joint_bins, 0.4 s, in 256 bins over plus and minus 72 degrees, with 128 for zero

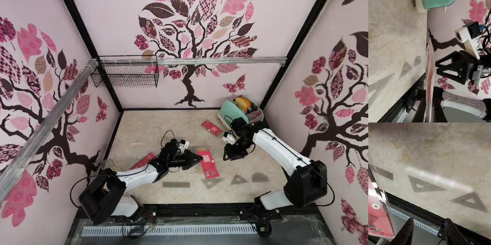R joints 18 85 72 -77 -20 8, 221 -168 169, -9 33 -94, 19 -92 -34, 40. L joints -42 79 32 28 35 -78, 217 -18 179, 20 -94 -28, 3 -28 96, 9. Camera -129 64 881, 64 -1 -76, -2 -100 -1

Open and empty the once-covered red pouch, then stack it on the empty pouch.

143 130 133 131 129 144 111 128 128 128 129 128 129 5
